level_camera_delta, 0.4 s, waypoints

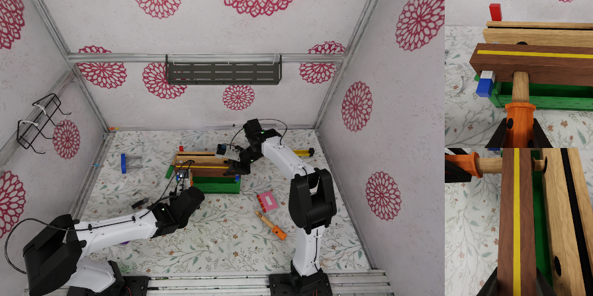R 17 724 494, -64 77 3, 3 0 100, 34. L -133 741 418, 1 52 86, 100 0 -1, 26. Camera 881, -1 77 64, 100 1 0

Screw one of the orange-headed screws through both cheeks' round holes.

R500500500500500500495 L502499510500500499475
